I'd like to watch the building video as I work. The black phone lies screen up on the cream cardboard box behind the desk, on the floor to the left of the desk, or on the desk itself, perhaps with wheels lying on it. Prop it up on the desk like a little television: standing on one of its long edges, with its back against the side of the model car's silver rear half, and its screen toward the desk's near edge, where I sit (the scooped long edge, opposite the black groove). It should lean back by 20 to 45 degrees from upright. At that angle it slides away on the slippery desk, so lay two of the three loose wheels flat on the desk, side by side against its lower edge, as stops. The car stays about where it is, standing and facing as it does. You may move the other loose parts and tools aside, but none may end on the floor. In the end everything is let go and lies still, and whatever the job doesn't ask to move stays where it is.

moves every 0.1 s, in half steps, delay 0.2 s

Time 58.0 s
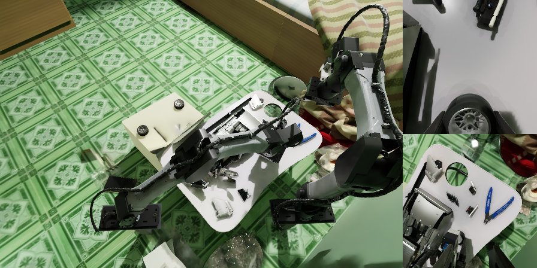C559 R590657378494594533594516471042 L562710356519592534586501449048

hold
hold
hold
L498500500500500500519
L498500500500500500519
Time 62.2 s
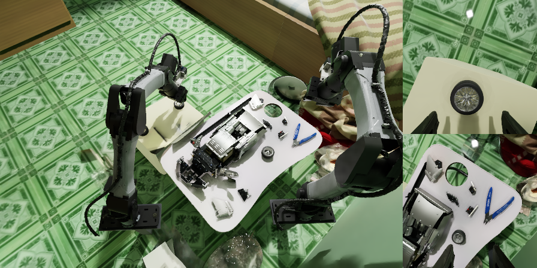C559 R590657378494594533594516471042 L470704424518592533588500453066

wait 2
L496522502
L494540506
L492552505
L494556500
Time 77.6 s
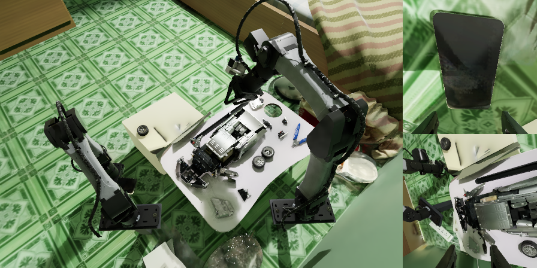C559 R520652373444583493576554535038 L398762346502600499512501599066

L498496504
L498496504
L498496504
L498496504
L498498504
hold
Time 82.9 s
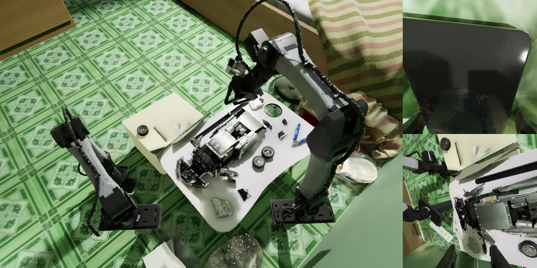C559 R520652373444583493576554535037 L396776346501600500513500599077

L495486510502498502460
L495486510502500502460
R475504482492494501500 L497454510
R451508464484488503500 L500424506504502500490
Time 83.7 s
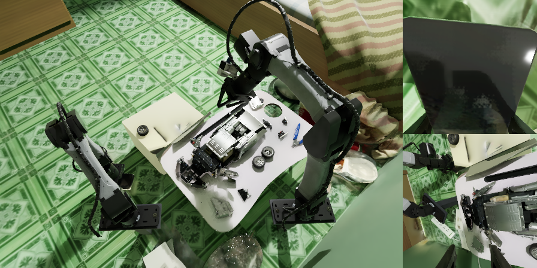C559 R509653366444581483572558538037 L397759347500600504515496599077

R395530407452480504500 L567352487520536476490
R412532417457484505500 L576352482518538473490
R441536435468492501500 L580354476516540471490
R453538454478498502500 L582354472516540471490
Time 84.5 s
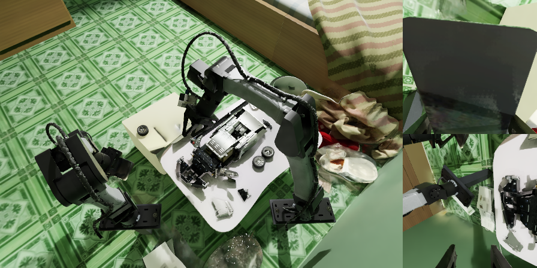C559 R486662347446571454564569532037 L413709343517595524544471585077

R499506492492500499500 L651386468521544466490
R499508490492498499500 L665402463521544466490
R501508490492498499500 L671420464521540466490
R501508492494500498500 L671434464519532465490
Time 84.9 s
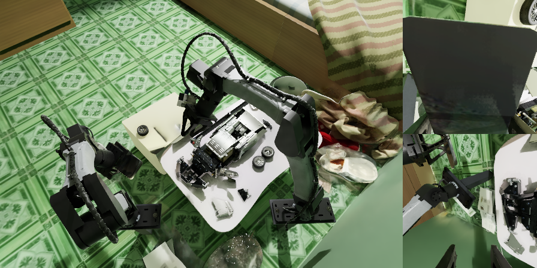C559 R485661347445570454564570532037 L435690338534589530561455565077

R502510494 L672446462517528465490
R500506496 L667448465515522465490
R500504498 L646446480513514467490
L626440502516504471490
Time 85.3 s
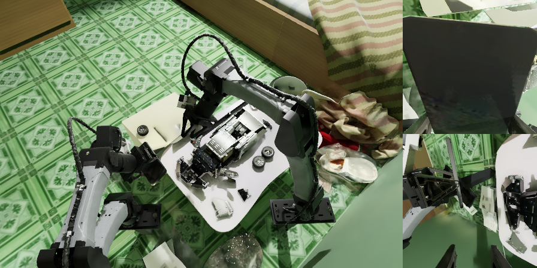C559 R485662346446569453564571530037 L459683329550582528570443543077

L595440522514494475490
L574436532518492477490
L547442538516488479490
L533448539515490483490
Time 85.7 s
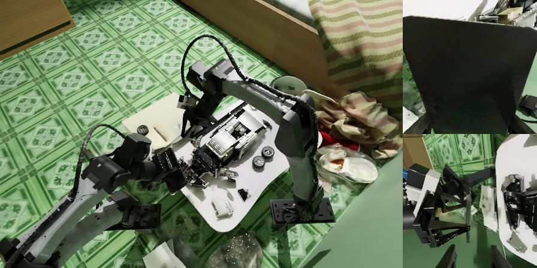C559 R485662346446569453564571530037 L474679323559577524569437534077

L527450536515492483490
L528452532515496485490
L528452528513498485490
L528454526513500485490
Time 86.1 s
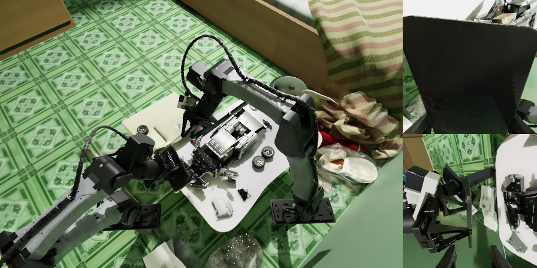C559 R485662346446569453564571530037 L475679325558577527567436537077

L526458526513500487490
L519468520511502489490
L513482511507502493490
L506492504
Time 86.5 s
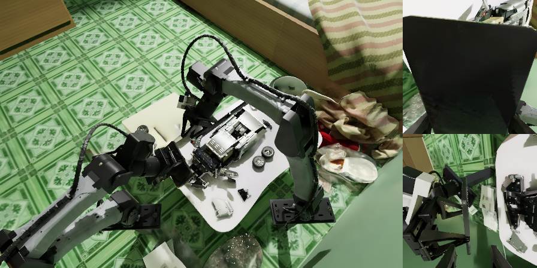C559 R485662346446569453564571530037 L478674327561573531564432535077

L504496500
hold
hold
hold
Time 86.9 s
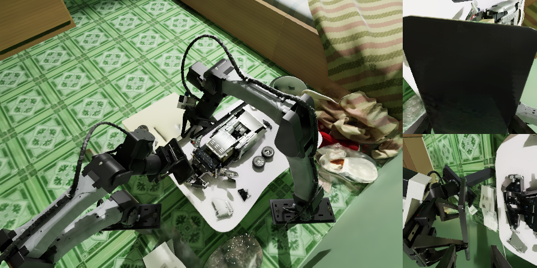C559 R485662346446569453564571530037 L478673328562571532563430534077

hold
hold
hold
hold
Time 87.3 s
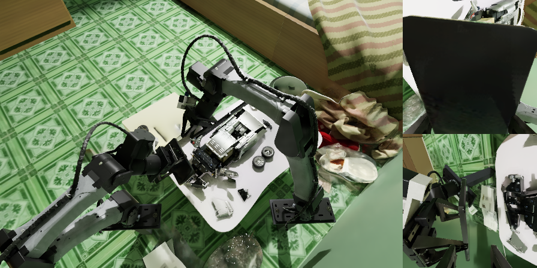C559 R485662346446569452564571530037 L479673328563571532563430534077

R485506493500498500500
R471512488
R463514485502496500500
R463512487
R470506496506500504500
R476502500508502505500
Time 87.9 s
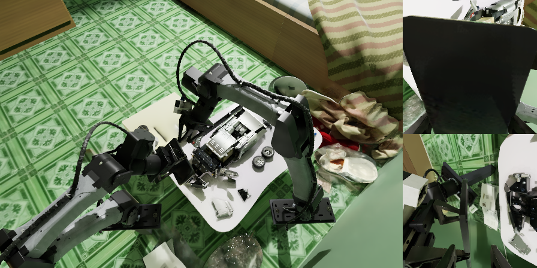C559 R481666342449569450565570530037 L479673328563571532563430533077

R482504503506502504500
R488504503
R488504501
R488506501
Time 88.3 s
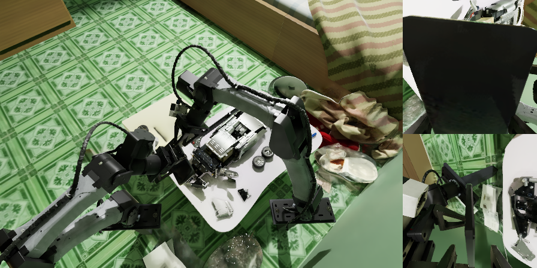C559 R478667341448570450564570531037 L479673328563571532563430533077

R486508497
R488504499
R492498503506502502500
R496496506506502502500
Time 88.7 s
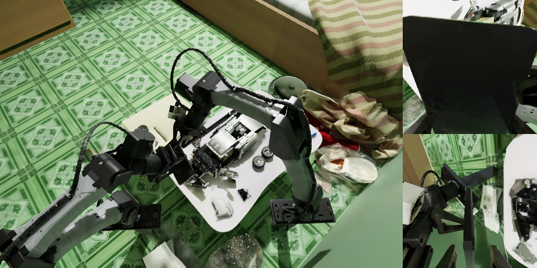C559 R477669340448569450564570531037 L479673328563571532563430533077

R497494508
R498494506
R498492506
R498490504
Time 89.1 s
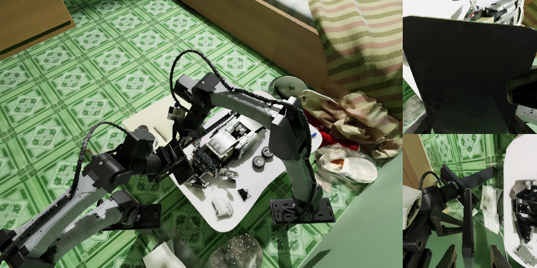C559 R477669341448570451565570531037 L479673328563571532563430533077

R498490502
R500490502
R500490500
R500490500
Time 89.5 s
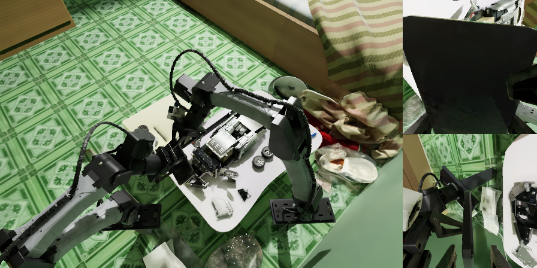C559 R476670341448570452565570531037 L479673328563571532563430533077

R500490500
R500490500
R500490500
R500490500
R500492500
R500492500
R500496500
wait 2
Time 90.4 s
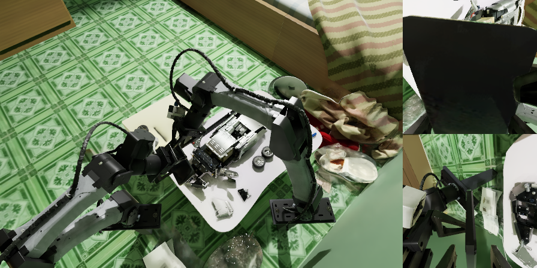C559 R476669341447570452564570532037 L479673328563571532563430533077

hold
R500500500500500500463
R500500500500500500463
R500500500500500500484
R500502502500500498492
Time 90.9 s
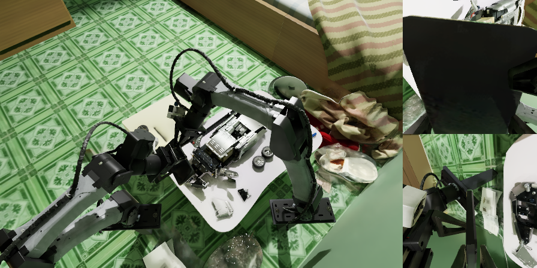C559 R476668341447570452564570532009 L479673328563571531563430533077

R500502500500500498492
R500502500500500498492
hold
hold
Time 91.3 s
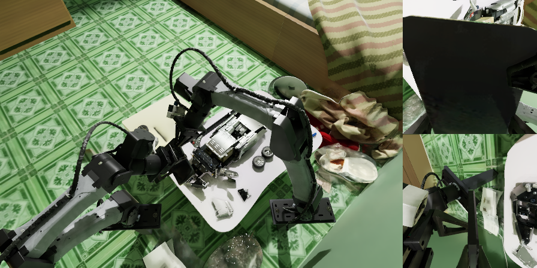C559 R476668341447570452564570532009 L479672328563571532563430533077

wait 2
L498504500
R500504500 L498504500
L498504500
R500504500 L498504498
R500504500 L498504498
R500504500 L498504498
R500506498 L498504498
R500506500 L498504498
R500506498 L498504498
R500506498 L498506498
R500504500 L498504498
R500506500 L498504498
R500504498 L498504498
R500504498 L498504498
R500504500 L498504498
R500504500 L498504498
R500504500 L498504498
hold
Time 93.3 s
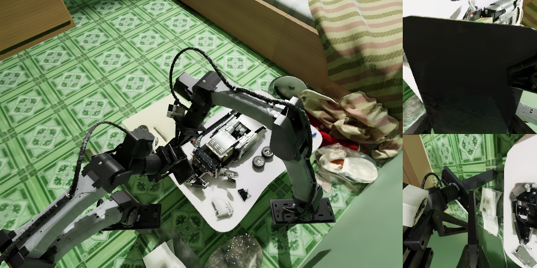C559 R476668341447570452564570532009 L479672328563571532563429533077

hold
hold
L500502500502500502517
L500502500502500500517
L500502500502500500516
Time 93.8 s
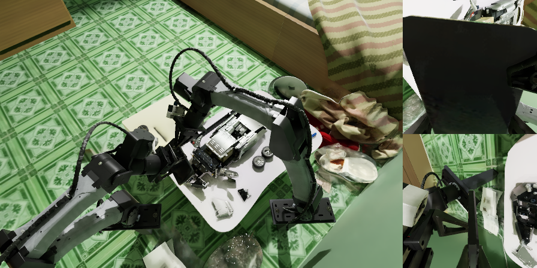C559 R476668341447570452564570532009 L478672328563571532563430533077

R498492498
R496484496498500506492 L481478490
R496484496499500508492 L459454481
R512484481509490507492 L434422503509502515500
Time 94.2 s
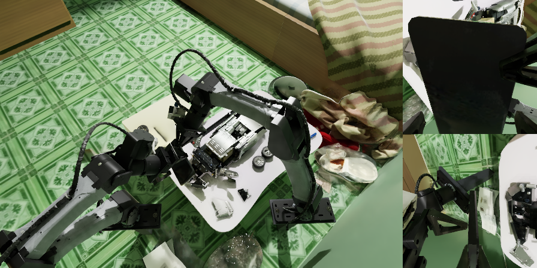C559 R477670342449572453566568532008 L478673328562571532563430533092

R527482466519480508492 L420396526520506528500
R561478463532464507492 L426406544523514540500
R587468469544450507492 L436436549520520548500
R611470489548440504492 L453464536517522543500
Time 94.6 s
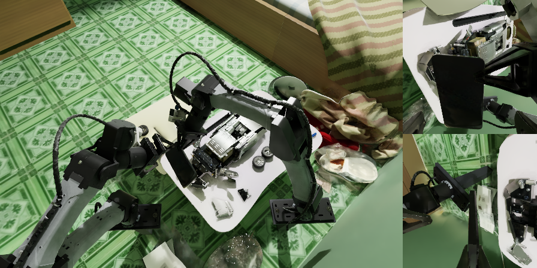C559 R480672338453574452564566539008 L465657335553573544566432532092

R629480498546432500492 L462470529517518535500
R642494509543428493492 L475478514512514523500
R655502518539426487492 L486484505509508515500
R659500521537424487492 L494488500505506508500
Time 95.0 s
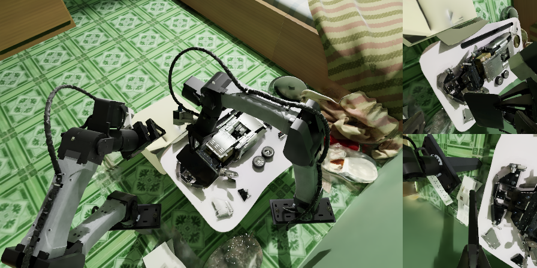C559 R494668337464583457546556568008 L459653341542579545580444523092

R661496517537420485492 L498490498504504504500
R661494515535420485492 L498490500
R661492515535418483492 L500488500
R661494517533418483492 L500488500
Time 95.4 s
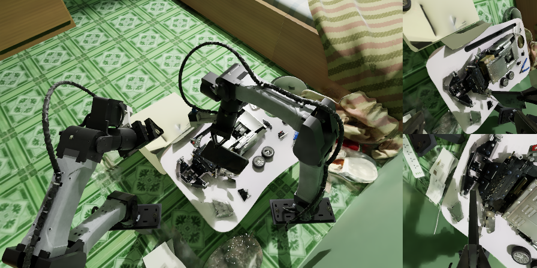C559 R515668342481591464522540589008 L459653341541579545582446521092

R661496519534418481492 L502492500
R651496520532418478492
R641496521530418476492
R614498525526416474492
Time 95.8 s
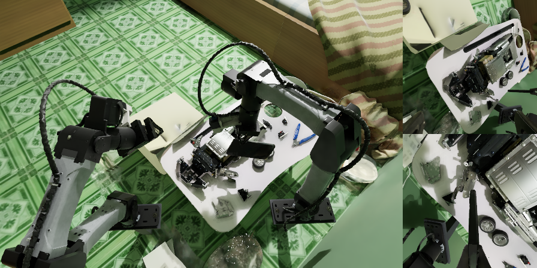C559 R537668346498598478487521597008 L459652341541579546582446519092

R594502530524416472492
R541510537518416469492
R499516542513418467492
R479546538509434469492
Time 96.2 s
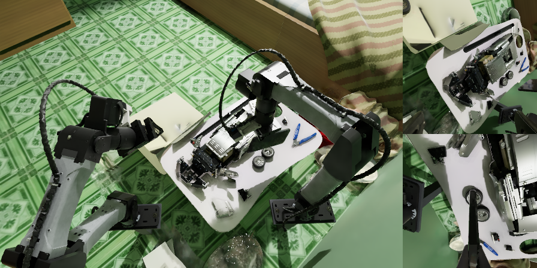C559 R547668350511599490457513589008 L459652341541579546582446519092

R473576536506448472492
R496580526506468478492
R513574519505482482492
R517544515505490488492
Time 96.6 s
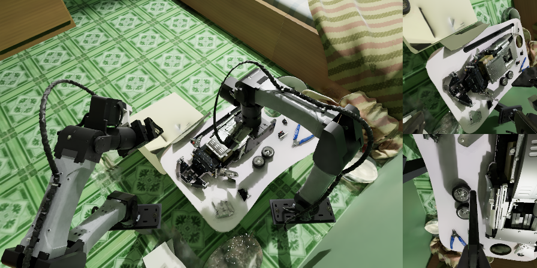C559 R541679353522597496435518574008 L459652341541579546582446519092

R515522511505492490492
R515508509505494490492
R520506506503494488492
R524504502501496486492
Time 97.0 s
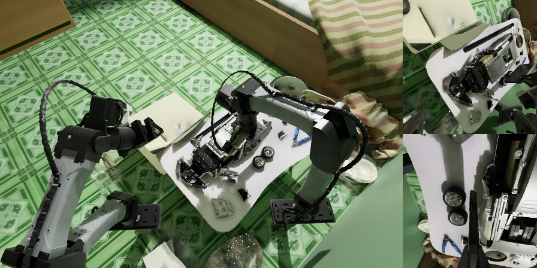C559 R540682355521598499434515573008 L459652341541579546582446519092

R524504500499496486492
R522504498499496488492
R518504495497496490492
R514502495497498492492
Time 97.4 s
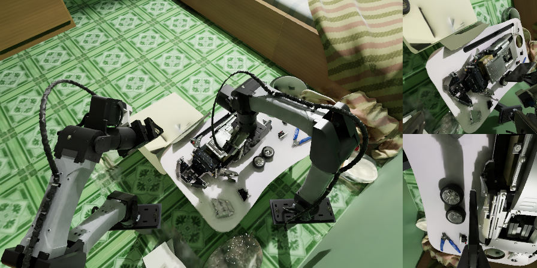C559 R541683356524597501433516572008 L459652341541579546582446519092

R508500497
R504498496
R502498498
hold
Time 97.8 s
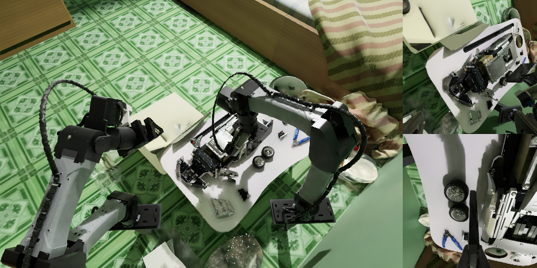C559 R543683355527596500433519571008 L459652341541579546582446520092

hold
hold
R495520492498500506492
R491538485497500510492
R489548483495500512492
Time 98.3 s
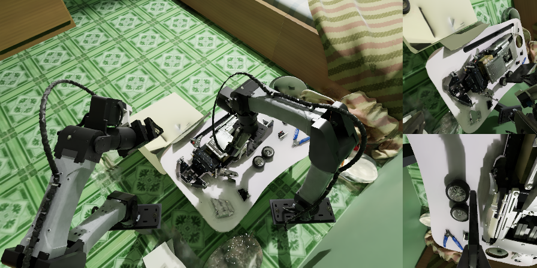C559 R543683355528596499433520571008 L459652341541579546582446520092

R485542493499500514492
R478532504505500516492
R479528506505500514492
R481520507505500512492
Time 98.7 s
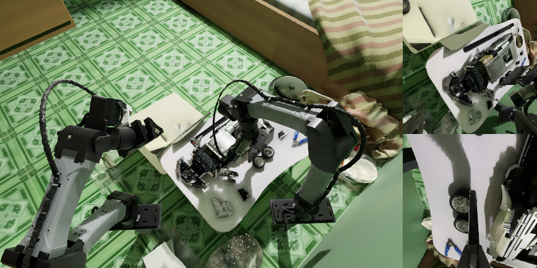C559 R544691352528596495433523570008 L459652341541579546582446520093

R483518507505500510492
R483524507505500510492
R481528507503500510492
R481532509498500504492
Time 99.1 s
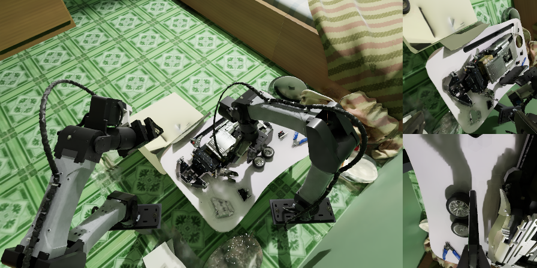C559 R544692352527596496433522571008 L459652341541579546582446520093

R481534509490500497492
R481536509485500493492
R483538507483500489492
R486536505487500493492
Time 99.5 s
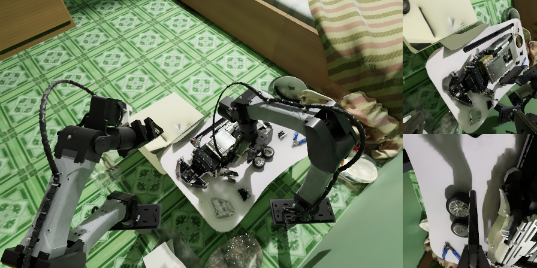C559 R543692352531595493433527570008 L459652341541579546582446520093

R488534501492500499492
R490534499494502502492
R490534497496502504492
R488534497496502504492
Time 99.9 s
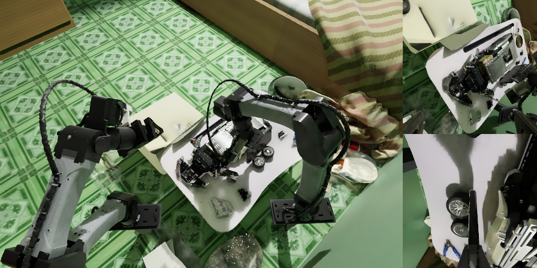C559 R543692353534594491434531568008 L459652341541579546582446520093

R488534497496502504492
R490534499496502504492
R490534499496502504492
R490516499496502504492
R488496497496502504492
R488490497505502512492
R488486499514502523492
R490490499514502523492
R488496501512502521492
